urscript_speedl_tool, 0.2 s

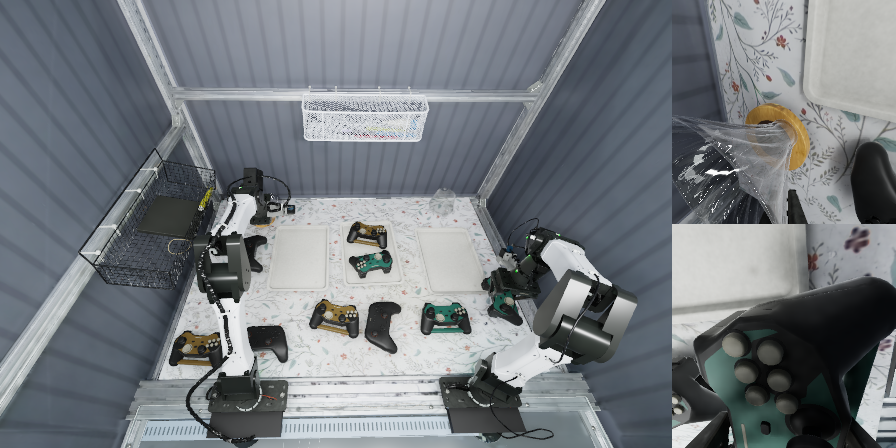R 503 772 367, -7 100 -2, 99 7 -14, 64. L -253 737 661, -3 86 51, 2 51 -86, 6. Camera 867, 0 77 64, 100 0 0

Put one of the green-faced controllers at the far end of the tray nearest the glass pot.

speedl(in_tool([0.081, -0.048, 0.003, -0.01, 0.06, 0.52]), a=5) # right
rq_move(192) # right
speedl(in_tool([-0.089, -0.076, 0.048, 0.05, -0.10, -0.16]), a=5) # left
rq_move(255) # left
